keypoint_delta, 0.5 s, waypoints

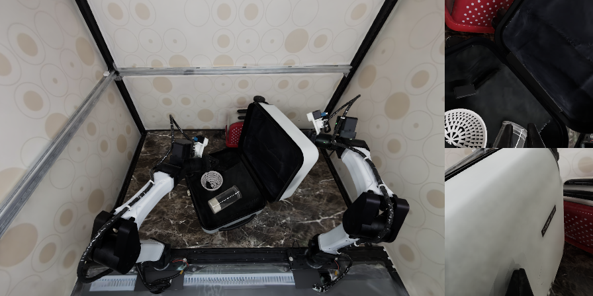R 298 553 533, -84 25 49, 55 43 72, 0. L -30 647 466, 73 49 48, 68 -59 -43, 13. Camera 870, 0 76 64, 100 0 0

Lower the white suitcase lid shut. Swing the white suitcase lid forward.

R448471479497500495497499495 L509448525498410541534410516
